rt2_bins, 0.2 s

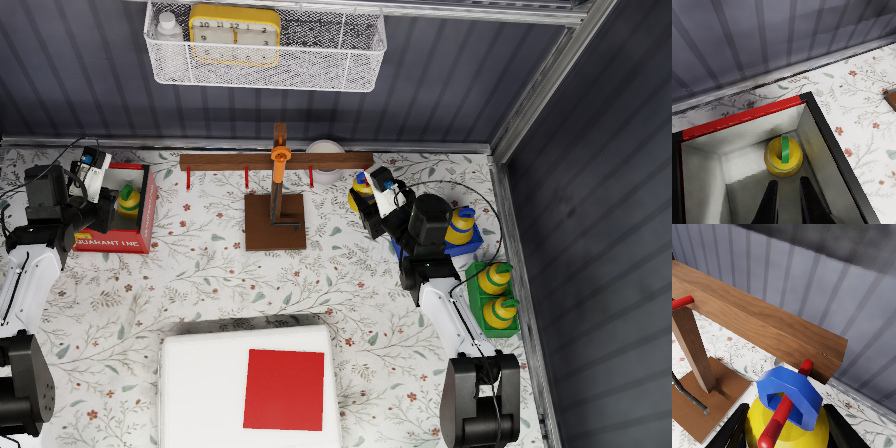R 539 -210 217, 85 45 -29, 50 -85 17, 53. L 561 278 140, 70 -30 -65, -38 -92 2, 17. Camera 2 -2 1205, 42 -13 -90, -6 -99 12

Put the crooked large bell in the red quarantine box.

0 128 128 127 128 128 128 223 128 128 128 128 128 128 209
